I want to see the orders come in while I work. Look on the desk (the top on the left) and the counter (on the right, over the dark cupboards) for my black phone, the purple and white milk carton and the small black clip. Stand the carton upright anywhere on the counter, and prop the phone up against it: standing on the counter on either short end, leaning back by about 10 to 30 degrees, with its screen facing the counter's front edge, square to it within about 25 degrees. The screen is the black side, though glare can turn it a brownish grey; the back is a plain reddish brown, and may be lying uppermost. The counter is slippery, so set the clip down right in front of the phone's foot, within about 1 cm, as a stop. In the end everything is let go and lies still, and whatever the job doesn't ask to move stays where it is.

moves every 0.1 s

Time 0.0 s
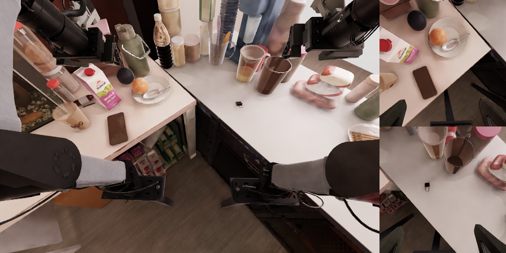C559 R570563338500588547600504493092 L440565339504590543600498495092

R492501500501499500500 L494500497500497500500
R484502500502497499500 L487500494500494500500
R465502500505494499500 L472500486500487500500
R451499499509494498500 L459498478501481500500
R438500498512493498500 L447496470501475500500
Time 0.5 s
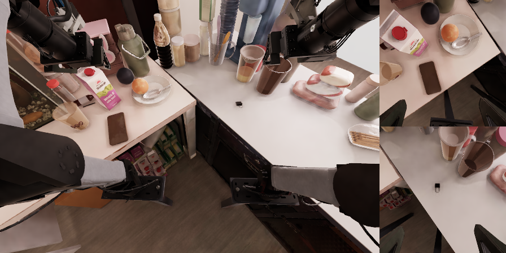C559 R556565338494586550600503507092 L430566335498591541599498511092

R434503498512494499500 L442494465502472501500
R433507499511495500500 L439496464502471501500
R435509501511497500500 L439497464501471501500
R436511503512497501500 L445497467501474501500
R437511505513497501500 L450497472501477501500
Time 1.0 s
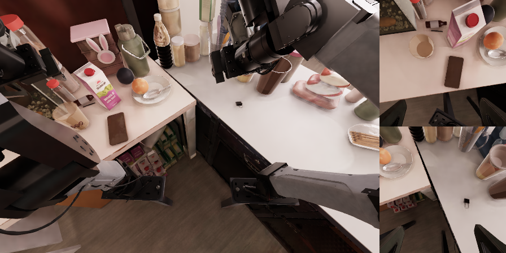C559 R522570337481577561596500529092 L405566321480591536585498552092

R438512506513497502500 L462497481501483501500
R437515508512496502500 L471495489502488502500
R437519510511495502500 L482491496503494503500
R436521511511493502500 L489489499503497503500
R436522511511492503500 L493489501503498503500
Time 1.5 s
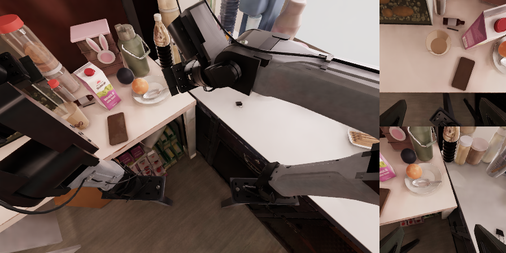C559 R491576340466562570590501543092 L398567316477592532578497563092

R435525511511490503500 L494489502503499503500
R435527511511489502500 L495490502503499503500
R435530511510487501500 L495490502503499503500
R434532512510486502500 L496492501502499503500
R433534512510485503500 L497494501
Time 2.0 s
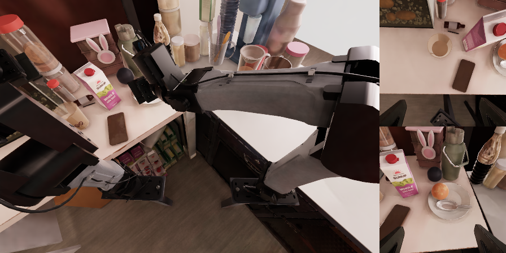C559 R461586346448545573582502558092 L397565316475591533578498563092

R432537511509483503500 L499497501
R431538511508482504500
R429533513508481506500
R425524515509480510500
R427519516509481511500
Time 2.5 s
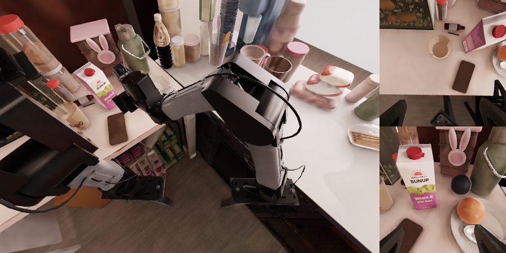C559 R434604353430531564568502573092 L396565317475591534577498563092

R430521517508482510500
R441516517506486508500
R450509517504489506500
R465498513503493505500
R475490512503495504500
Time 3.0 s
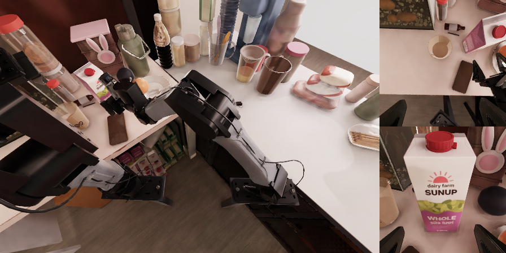C559 R414613358419523554556504583092 L396565317475591534577498564092

R486490508503497503500
R492493506502499502500
R496497506
R496497506
R496496506
R496496506
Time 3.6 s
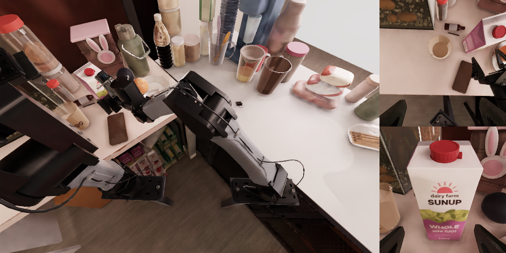C559 R412612359418521553555504584092 L396565317475591534577498564092

R498497505
R500499503
R501500503
R501500502
R501500502
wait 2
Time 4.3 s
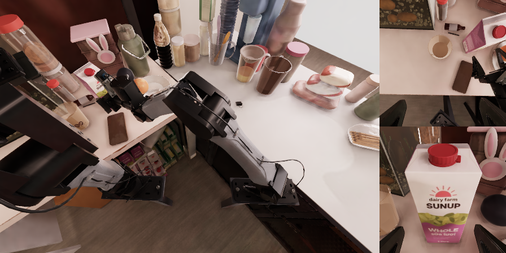C559 R411611360418521553555503584092 L396565317474591534577498564092

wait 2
R502496502501501502500
R505492503501501503500
R505492503501501503500
R504495502
R503497500
R502497498
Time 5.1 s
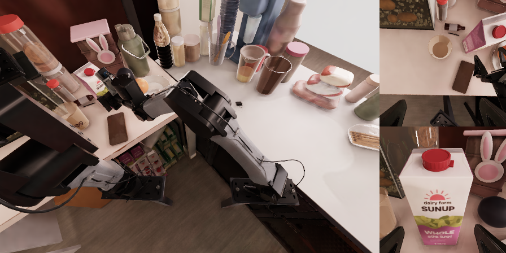C559 R412610361418519554555503583092 L396565317474590534577498564092

R502497498
R502497498
R502499498
R502500498
R502499498
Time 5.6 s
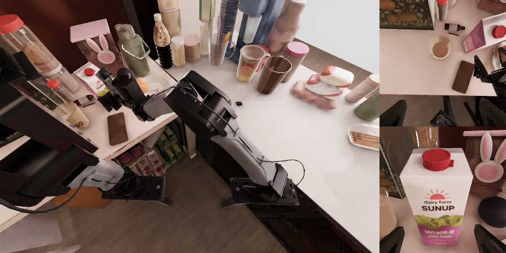C559 R412611361418519554555503583092 L396565317474590534577498564092

R501497498
R500495499
R500493499
R500493499
R500493499
R499493500
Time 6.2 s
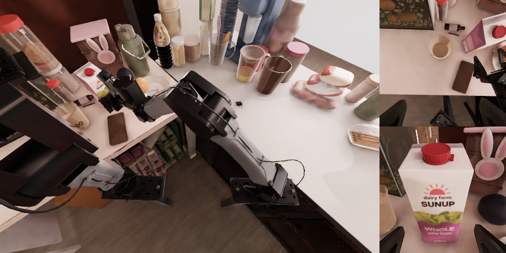C559 R413612361418519554555503583092 L396565317474590534577498564092

R499492500
R499492500
R499492500
R499494500
R499497500
hold
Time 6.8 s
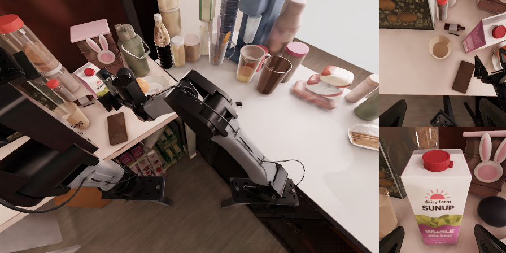C559 R413610361418518554555504583092 L396565317474590534577498564092

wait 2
R495499502
R492499504
R486499508
R482505511
R485516509
R487533508497501496500
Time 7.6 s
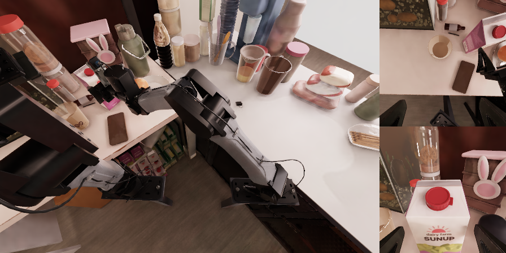C559 R408600364417512554555504583092 L396565317474590534577498564092

R488542507496501495500
R488539507497500495500
R488534506497500496500
R491530504498500496500
R492529504498500496500
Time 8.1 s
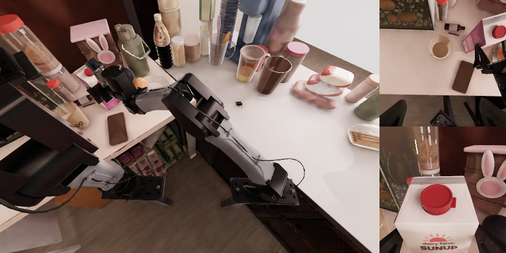C559 R405603366417514554555504583092 L396565317474590534577498564092

R491531505498500496500
R490534505497500496500
R491535504497500496500
R494536503497500495500
R496534502497500496500
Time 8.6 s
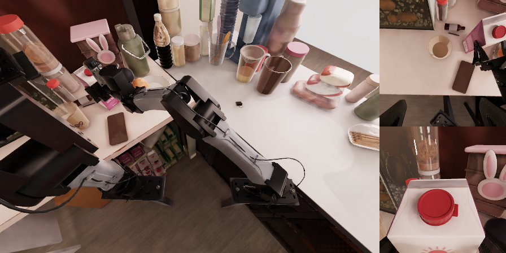C559 R403603367417514554555504583092 L396565317474590534577498564092

R496532501498500496500
R497532501498500496500
R497532501498500496500
R497532501498500496500
R498529500498500496500
R498519500499500497500
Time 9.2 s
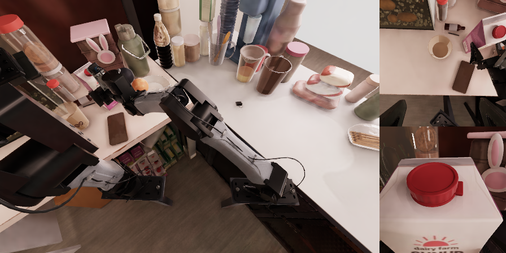C559 R402611368418518554556504583092 L396565317474590534577498564092

R499506500
R499497499
R499496499
R500497500
R500497500
R500497500
R500497500
R500497501
R500497501
R500498501
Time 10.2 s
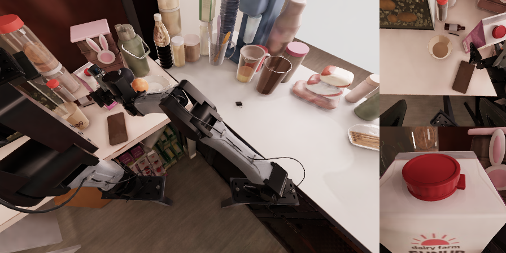C559 R402611368418518554556504583092 L396565317474590534577498564092

hold
hold
hold
R501500500500500500460
R500499500500500500460
R501500500500500500474
